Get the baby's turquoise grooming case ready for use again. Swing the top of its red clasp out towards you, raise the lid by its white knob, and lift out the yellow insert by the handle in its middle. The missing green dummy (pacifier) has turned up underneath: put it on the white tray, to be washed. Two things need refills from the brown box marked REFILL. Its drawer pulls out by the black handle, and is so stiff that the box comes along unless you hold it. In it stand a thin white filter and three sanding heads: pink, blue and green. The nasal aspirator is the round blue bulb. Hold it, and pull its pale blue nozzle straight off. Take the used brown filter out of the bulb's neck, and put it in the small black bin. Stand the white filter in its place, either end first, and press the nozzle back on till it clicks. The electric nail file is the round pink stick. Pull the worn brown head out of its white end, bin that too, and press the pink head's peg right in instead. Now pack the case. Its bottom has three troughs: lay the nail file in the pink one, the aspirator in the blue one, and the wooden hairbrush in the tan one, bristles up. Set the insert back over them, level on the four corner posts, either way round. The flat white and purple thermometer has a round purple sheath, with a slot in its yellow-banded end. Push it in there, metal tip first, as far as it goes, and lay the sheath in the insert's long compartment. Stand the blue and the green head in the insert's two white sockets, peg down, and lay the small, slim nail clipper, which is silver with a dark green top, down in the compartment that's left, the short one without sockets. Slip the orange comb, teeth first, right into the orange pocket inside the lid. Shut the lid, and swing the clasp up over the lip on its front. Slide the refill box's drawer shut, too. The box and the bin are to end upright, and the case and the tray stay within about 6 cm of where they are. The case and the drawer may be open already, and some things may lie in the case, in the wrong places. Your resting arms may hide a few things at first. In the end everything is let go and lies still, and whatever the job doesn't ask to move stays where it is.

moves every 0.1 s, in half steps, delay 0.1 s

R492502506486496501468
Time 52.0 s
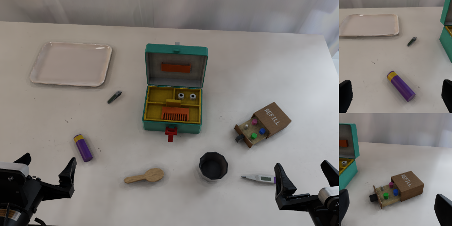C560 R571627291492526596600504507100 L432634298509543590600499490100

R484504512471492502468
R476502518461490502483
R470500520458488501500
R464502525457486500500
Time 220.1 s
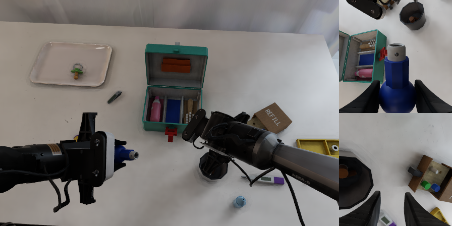C560 R539649311531592525560461570027 L476621295560571536500545411037

R514502515502550513500
R514502515502550513500
R514502515504550512500
R515502516504550512500
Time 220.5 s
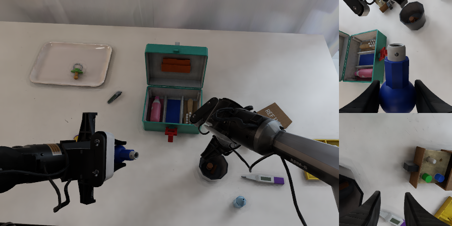C560 R542650314530593519579464550027 L476621295560571536500545411037

R515502516502550513500
R513502518502548513500
R512500516502548513500
R512500516502550513500
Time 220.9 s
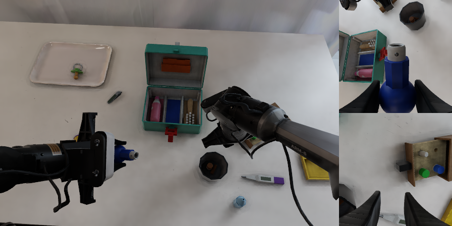C560 R545650317529595513591469527027 L476621295560571536500545411037

R512500516502550513500
R512502516502550513500
R512502516502548513500
R512502516502548513500
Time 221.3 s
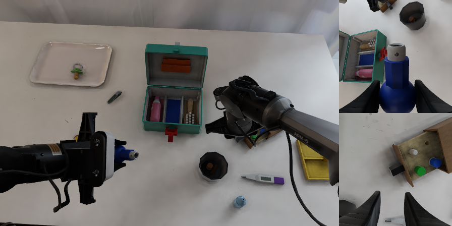C560 R548651321525597508597475500027 L476621295560571536500545411037

R510502517502548513500
R512502519502550513500
R512500519504550515500
R510500520505550514500
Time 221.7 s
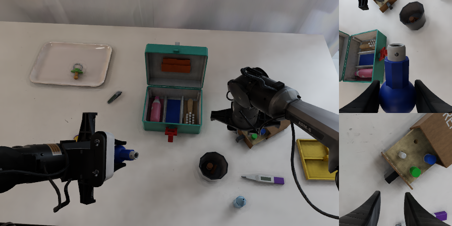C560 R552652323520598503595481474027 L476621295560571536500545411037

R509500518505548514500
R508500521505548514500
R510502523504548515500
R508502524504548515500
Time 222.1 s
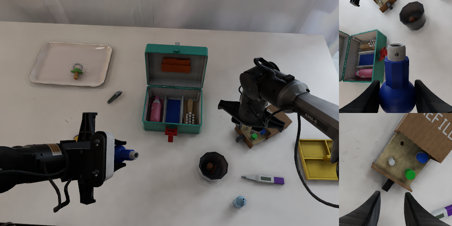C560 R555652326515599500585487449027 L476621295560571536500545411037

R508500524505548514500
R502498519506534511500
R500498517506530511500
R500500517506530511500
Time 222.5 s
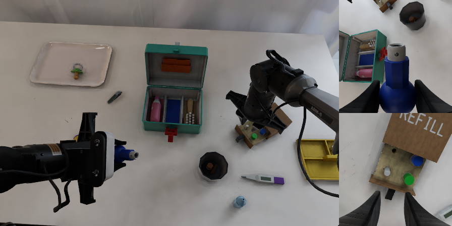C560 R557653328510600499572492431027 L476621295560571536500545411037

R502500519504530509500
R503498520504532509500
R504498519506532511500
R504498519506532511500
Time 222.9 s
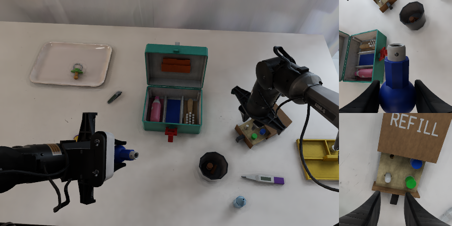C560 R559654330506600499560496420027 L476621295560571536500545411037

R499498516504522509500
R496498511502512506500
R493496508502506503500
R493496508
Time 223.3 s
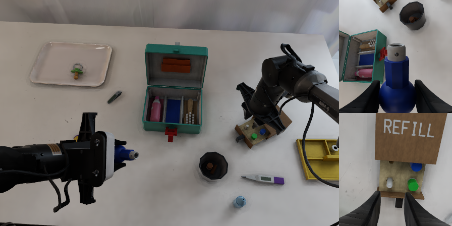C560 R560654331503600500551499414027 L476621295560571536500545411037

R494496505
R494496505
R494496505
R495496504
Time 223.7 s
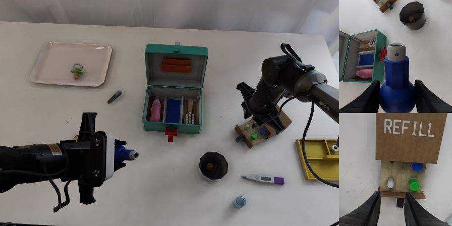C560 R560654332502600500550499413027 L476621295560571536500545411037

R497498502
hold
hold
R498518501
R500534503498500501500
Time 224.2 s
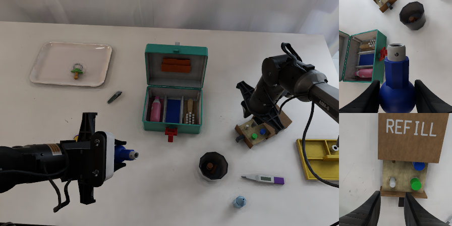C560 R559654332502600501549500413027 L476621295560571536500545411037

R501542502
R501542494497502502500
R504536492
R504530492
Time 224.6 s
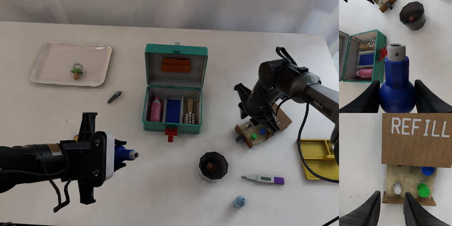C560 R559659334500600502549502413027 L476621295560571536500545411037

R507528492
R507526492
R508526491
R507526490
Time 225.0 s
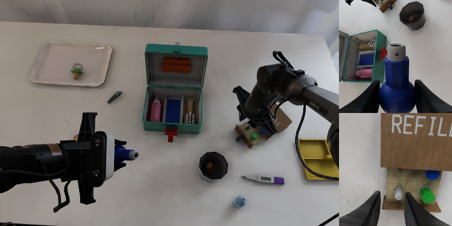C560 R558662334500600502548502412027 L476621295560571536500545411037

R507522490
R506516491
R506512491
R507510490
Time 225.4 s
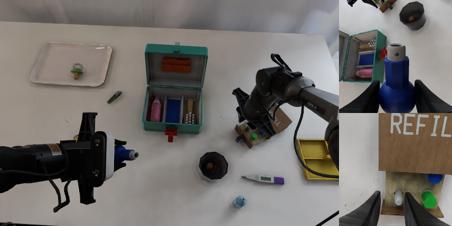C560 R558664334500600502548502412027 L476621295560571536500545411037

R507508490
R507508490
R507506492
R504504495
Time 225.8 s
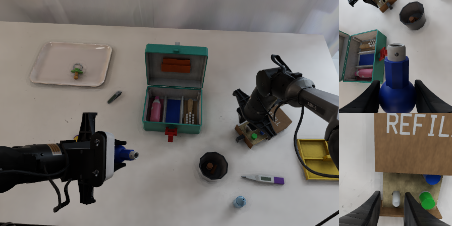C560 R559665333500600501548501412027 L476621295560571536500545411037

R500502497
hold
R500502500499498498474
R500500500499498498474
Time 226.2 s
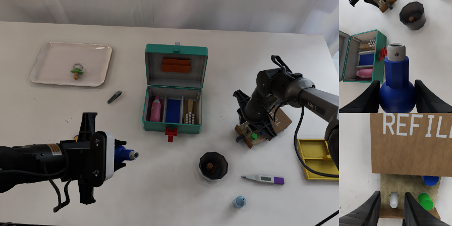C560 R559665333500600501548501412020 L476621295560571536500545411037

R500500500500500500488
R500500500500500500493
R500498503500500500493
R500500500500500500493
R500482500
R500466503
R498444501
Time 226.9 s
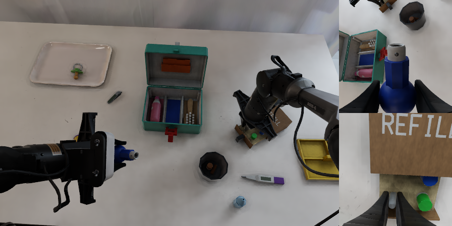C560 R559665333500600500548500412008 L476621295560571536500545411037

R500426503
R500442503
R501464502
R500482500
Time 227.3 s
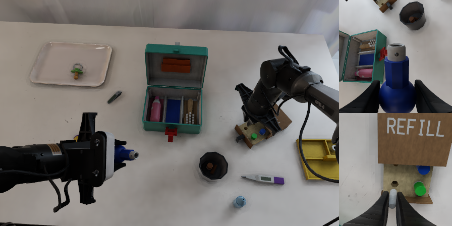C560 R559657333500600500548500412008 L476621295560571536500545411037

R501488502
R501488502
R501486502
R501488502
R501492502
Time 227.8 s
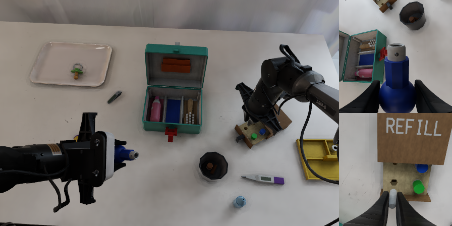C560 R559656333500600500548500412008 L476621295560571536500545411037

hold
hold
hold
R490490490509486498493 L530500490500510500490
R480480480515474496493 L559500478502520499490
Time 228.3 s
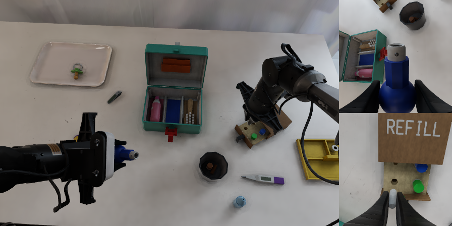C560 R559655333500600501548501412008 L476621295561571536499545411037

R480484480515474496494 L554498482502518499490
R476486478518470497494 L559494488502518499490
R474484475519466496494 L570494487502522499490
R479488478515472496494 L558494491502518499490
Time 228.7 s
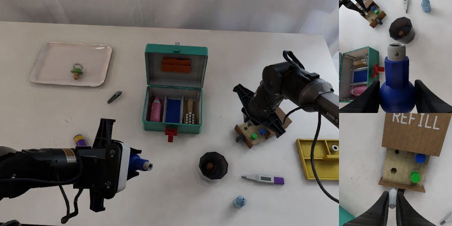C560 R556651329501600509559507420008 L485620290566570528488546412037

R475484476518470497494 L534496499502508499490
R471480472519464496494 L516500505
R469476468524458495494 L510496507
R465474466525456496494 L509496508
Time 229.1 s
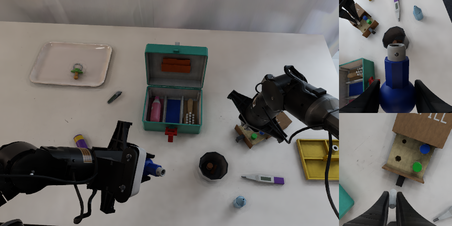C560 R552646325500598519572514432008 L490621288566571523482545412037

R465474466525456496494 L509496508
R465474466526456495494 L509496508
R465474466526456495494 L506496508
R465472466526456495494 L504498505
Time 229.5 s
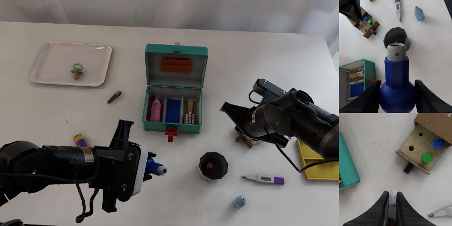C560 R547641319495595532586520454008 L491621289567571523482545413037

R465472466525456494494
R464472465525454494494
R464472465526454495494
R464472465525456496494
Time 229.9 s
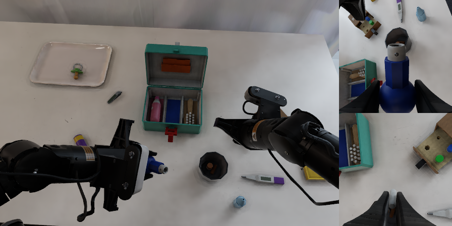C560 R541635313488590543595523478008 L491621289567571524483545413037

R464472465525456496494
R462472466526456495494
R461472464526454495494
R461470464526454495494
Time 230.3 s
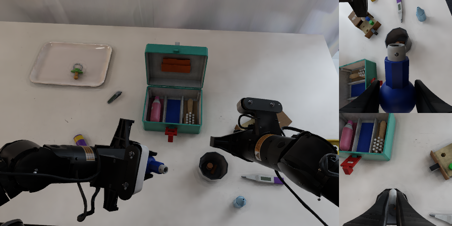C560 R536629307479583551597522504008 L491621289567571524483545413037

R462470463526454495494
R462470463528456497494
R462472463528456497494
R462470463528456497494
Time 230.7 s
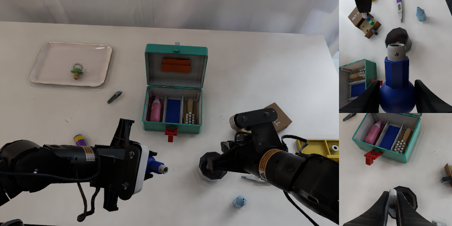C560 R530623301467576556594518530008 L491621289567571524483545413037

R460470463526454495494
R460470463526454495494
R460470460526454495494
R460470460528454497494
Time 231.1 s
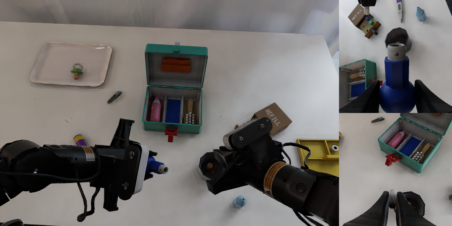C560 R525617295455569557584510554008 L491621289567571524483545413037

R460470460526456498494
R460468460526456498494
R460468460526456498494
R459468458526454498494
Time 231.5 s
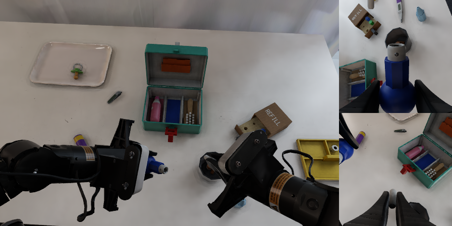C560 R519612289444563554569499573008 L491621289567571524483545413037

R458464457527454500494
R458460457526454501494
R453460460524458502494
R452464466522462503494
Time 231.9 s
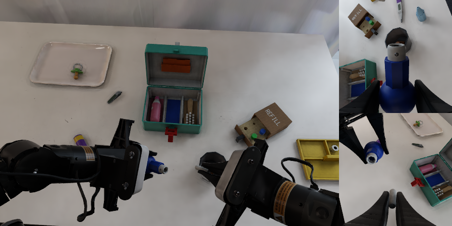C560 R514608282434558547549486586008 L491621289567571524483545413037

R459470476518470504494
R464486489512480503494
R466496498506488505494
R471502504504494505494
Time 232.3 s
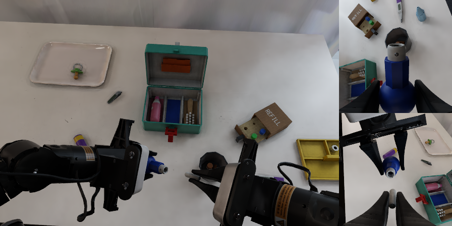C560 R509604278426554541535478591008 L491621289567571524483545413037

R472506506
R475508506
R475510506
R475510506
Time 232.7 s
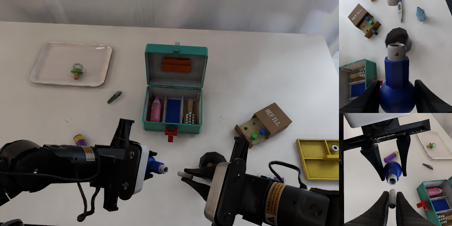C560 R506604279425553541534477591008 L491621289567571524483545413037

R479508506
R485504504
R488504501
R490504500
